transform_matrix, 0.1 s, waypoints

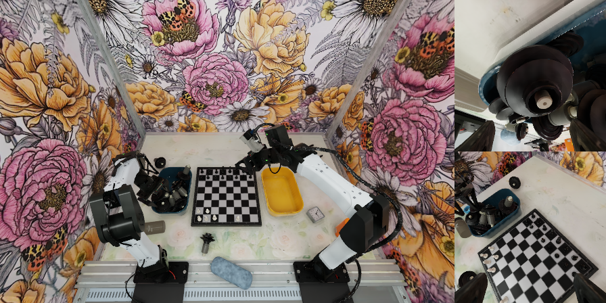R 352 -14 260, 36 68 -64, 78 -59 -20, 91. L 264 339 108, -7 -31 -95, 86 -50 10, 76. Camera -129 61 887, 64 -1 -77, 0 -100 1
right matrix: 0.515 0.780 0.356 0.352 0.426 -0.593 0.683 -0.014 0.744 -0.200 -0.637 0.260; gripper: 0.091
left matrix: 0.507 0.859 -0.070 0.264 0.807 -0.501 -0.312 0.339 -0.303 0.102 -0.947 0.108; gripper: 0.076

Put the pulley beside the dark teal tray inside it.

right matrix: 0.515 0.781 0.354 0.352 0.433 -0.593 0.679 -0.014 0.740 -0.197 -0.643 0.260; gripper: 0.092
left matrix: 0.513 0.856 -0.065 0.290 0.804 -0.506 -0.313 0.347 -0.301 0.108 -0.947 0.137; gripper: 0.077
